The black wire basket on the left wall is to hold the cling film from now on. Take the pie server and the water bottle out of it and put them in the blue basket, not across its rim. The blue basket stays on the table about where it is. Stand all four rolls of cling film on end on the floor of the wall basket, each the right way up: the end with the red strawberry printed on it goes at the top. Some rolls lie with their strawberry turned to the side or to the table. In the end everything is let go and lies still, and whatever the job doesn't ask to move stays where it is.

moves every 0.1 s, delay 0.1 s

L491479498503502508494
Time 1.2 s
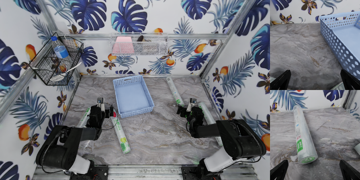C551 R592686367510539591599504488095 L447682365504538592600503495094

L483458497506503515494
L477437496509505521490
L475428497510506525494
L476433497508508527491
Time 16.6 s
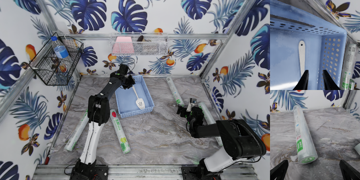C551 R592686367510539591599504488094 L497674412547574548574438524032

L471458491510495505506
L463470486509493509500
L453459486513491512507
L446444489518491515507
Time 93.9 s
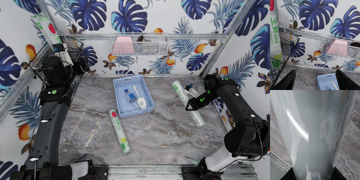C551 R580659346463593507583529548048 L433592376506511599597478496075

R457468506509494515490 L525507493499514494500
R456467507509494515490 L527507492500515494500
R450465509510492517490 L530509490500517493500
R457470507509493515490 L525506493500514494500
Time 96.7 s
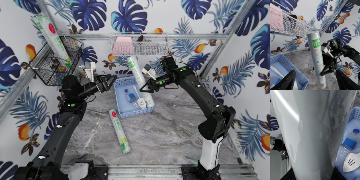C551 R509632360415552500529547583048 L474606359579496561549444433075

R490474497507495510490 L514509496499509497500
R490474497507495509490 L513508496499508497500
R490474496507495509490 L512509497499508497500
R491476497507496509490 L512509498499508498500
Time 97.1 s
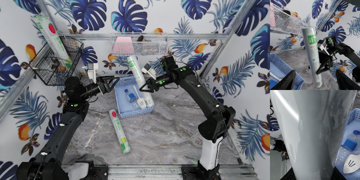C551 R508630360414550500527547584048 L478606358583494555543443430075

R493482498505497507490 L510509498499507498500
R497487498504498504490 L508508499499505499500
R501492498 L505507499499503499500
R502494498 L504507501
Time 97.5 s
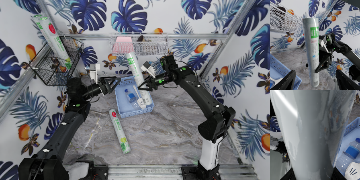C551 R505627360411545499522545586048 L480607357585492552539442428075

R502495499 L504508501
R502495499 L503508501
R502495499 L503508502
R502496499 L502507502
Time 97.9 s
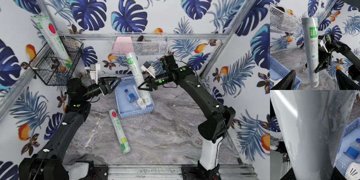C551 R505627360411545499522545586048 L480607357585492552538442428075

R502496499 L502505501
R502497499 L501503500
R501499499
hold
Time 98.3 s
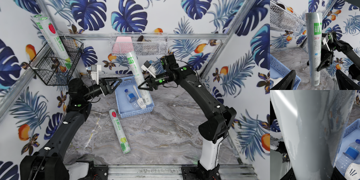C551 R506625360410544499521544587048 L480609357586493551538441428075

R501502500
R501503501
R501503501
R501503501
R500503501
R500503501
R500503501
R500503501 L513500507
R500503501 L527501514
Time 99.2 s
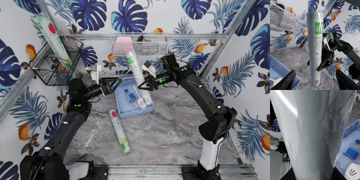C551 R506625360411545499521544587048 L481609357586493550537441428075

R500502501 L537500519500500501500
R500502501 L536493523502498501500
R500502501 L531489523504496501500
L526489522504495501500
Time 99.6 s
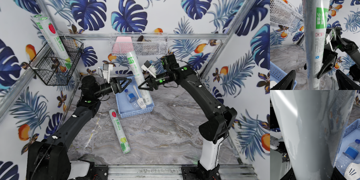C551 R506625360411545499521544587048 L495612362589495546534439428075

L520492519503495501500
L515492517503495501500
L511491515503496501500
L510491513503496501500
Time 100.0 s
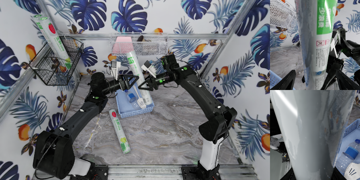C551 R506625360411545499521544587048 L502612366588495547535440428075

L508491511503497501500
L507492509502497501500
L507491508502497501500
L507492508502497501500
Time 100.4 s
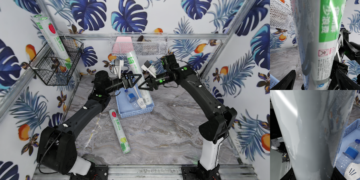C551 R506625360411545499521544587048 L505611368588495548536440428075

L507492508502498501500
L505493508502498501500
L502493507502498501500
L500493504502498500500
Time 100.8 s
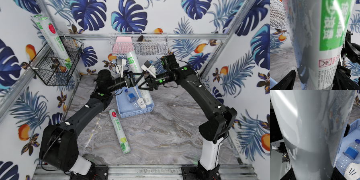C551 R506625360411545499521544587048 L507612370588496548536440429075

L499492503503498500500
L500492503503498500500
L500492503503498500500
L500492502
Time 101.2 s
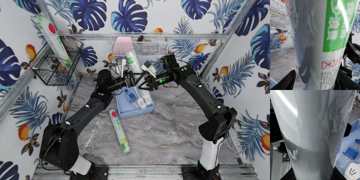C551 R506625360411545499521544587048 L507611370587495549537441429075

L500494502
L499498501
hold
hold
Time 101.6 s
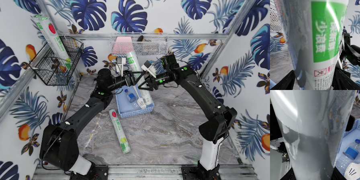C551 R506625360411545499521544587048 L507609371587494550538442428075

hold
L500501500499500500460
L500501500499500500460
L500501500499500500460
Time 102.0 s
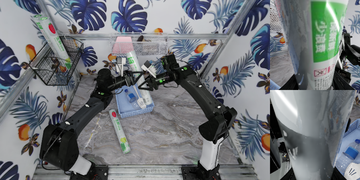C551 R506625360411545499521544587048 L507609371586494550538442428048

L500500499499501500460
L501501499499501500460
L501501499499501500460
R500501500499500500526 L500500500
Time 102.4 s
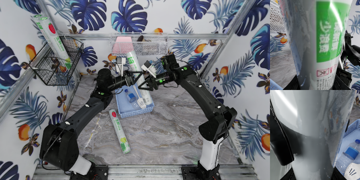C551 R506625360411545499521544587048 L507609371586494550538442428048

R500501500499500500526
R500501500499500500523
R500505499 L499492498503500499490
R501508499497500499500 L499485496506500498490
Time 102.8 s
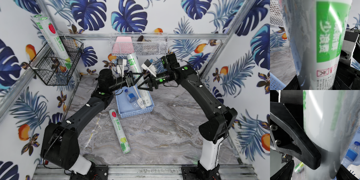C551 R506623360410544500521542588073 L508614372586499550539439432048

R501507499497500499500 L499484496506500498490
R514501499497500499500 L499484496506500498490
R527494498497500499500 L499484496506500498490
R537488498 L499486496505500498490
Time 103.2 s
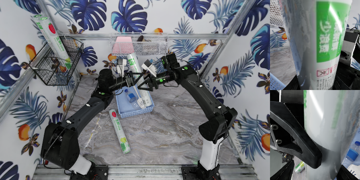C551 R508623360410544499521544587073 L508613372586498550539440431048

R542481498501500500500 L490492497504500499490
R541480494503498501500 L482497497
R538485491502497500500 L477503497
R538484490504496502500 L469501500501494503490
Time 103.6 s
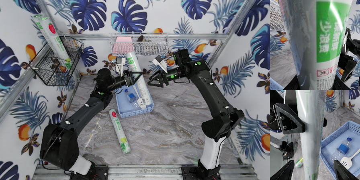C551 R522616362410542504523541588073 L504609371587494550538443427048

R539483490506496504500 L467498502500489505490
R538486490507496504500 L467494503499487507490
R525490490505497503500 L464491504499483509490
R511493489503496502500 L461490509498480510490
